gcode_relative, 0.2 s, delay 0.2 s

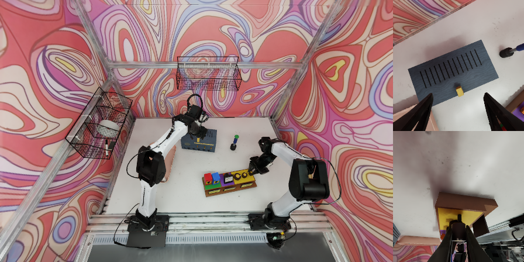R 239 -255 62, -14 35 -93, -93 -37 0, 21. L 448 46 184, 44 -26 -86, -51 -86 0, 80. Camera -121 64 886, 64 -1 -77, -1 -100 0

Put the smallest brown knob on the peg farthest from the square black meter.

T1 G91 G1 X-1.5 Y0.7 Z-3.5 A0.0 B0.7 C0.1 S4.2
T2 G91 G1 X0.0 Y0.0 Z0.0 A0.0 B0.0 C0.0 S80.1
